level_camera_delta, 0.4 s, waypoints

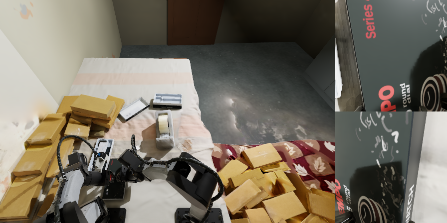R -201 825 256, -55 83 6, 83 55 7, 28. L -273 823 252, 37 89 27, 93 -36 -8, 48. Camera 849, 1 78 63, 100 -1 0

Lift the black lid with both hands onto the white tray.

R497498501501499512499 L504494501501507481499
